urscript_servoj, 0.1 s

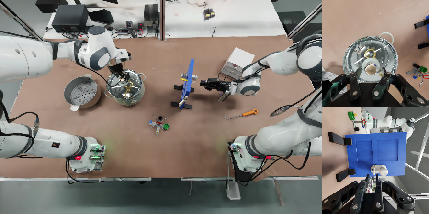R joints -7 28 6 -144 100 93 98, 422 -264 144, 20 98 0, 1 0 100, 22. L joints -10 -2 -21 -136 -3 134 1, 422 281 199, -3 -3 -100, -49 -87 4, 69. Camera -51 22 935, 35 1 -94, 0 -100 -1
servoj([-0.1277, 0.4935, 0.0989, -2.5110, 1.7487, 1.6302, 1.7059]) # right
rq_move(189) # right
servoj([-0.1670, -0.0424, -0.3644, -2.3705, -0.0564, 2.3344, 0.0167]) # left
rq_move(49) # left

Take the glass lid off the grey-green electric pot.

rq_move(191) # right
servoj([-0.1672, -0.0446, -0.3681, -2.3877, -0.0112, 2.3569, -0.0198]) # left
rq_move(48) # left
